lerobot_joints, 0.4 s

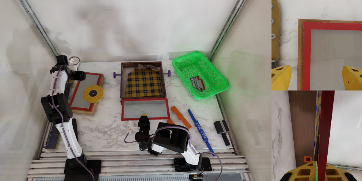R joints 69 120 31 75 70 -80, 273 -46 75, 100 -4 -8, 9 6 99, 2. L joints 14 131 117 -48 14 18, 555 391 120, 51 -13 -85, -15 -99 5, 60. Camera -104 1 986, 52 0 -85, -2 -100 -1
{"right_j1.pos": 69.4, "right_j2.pos": 120.3, "right_j3.pos": 30.8, "right_j4.pos": 75.1, "right_j5.pos": 70.1, "right_j6.pos": -79.7, "right_grip.pos": 2, "left_j1.pos": 14.0, "left_j2.pos": 130.5, "left_j3.pos": 117.1, "left_j4.pos": -47.5, "left_j5.pos": 13.7, "left_j6.pos": 17.8, "left_grip.pos": 64}

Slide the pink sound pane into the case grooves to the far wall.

{"right_j1.pos": 69.4, "right_j2.pos": 121.1, "right_j3.pos": 31.8, "right_j4.pos": 76.5, "right_j5.pos": 70.0, "right_j6.pos": -78.7, "right_grip.pos": 0, "left_j1.pos": 14.0, "left_j2.pos": 130.5, "left_j3.pos": 117.1, "left_j4.pos": -47.5, "left_j5.pos": 13.7, "left_j6.pos": 17.8, "left_grip.pos": 65}
